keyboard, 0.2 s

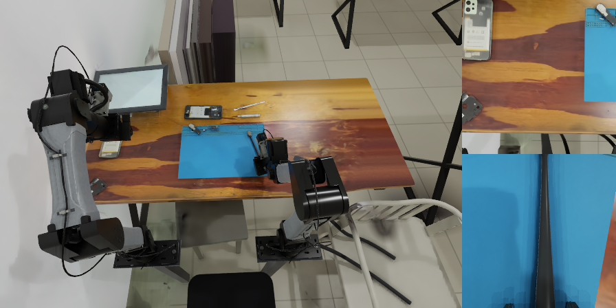R 111 873 503, -21 76 61, 95 1 32, 34. L -335 579 426, -2 89 46, 100 -1 6, 92. Camera 890, -1 85 52, 100 1 0

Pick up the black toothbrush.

R> x12
